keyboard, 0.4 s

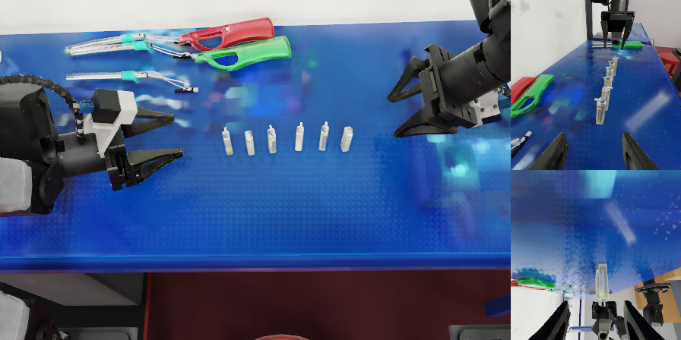R 168 629 344, -62 78 -4, 5 -1 -100, 53. L -145 625 315, 94 18 28, 28 -2 -96, 53. Camera 702, -4 92 39, 100 5 0

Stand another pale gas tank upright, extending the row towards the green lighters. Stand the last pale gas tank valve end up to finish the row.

esc
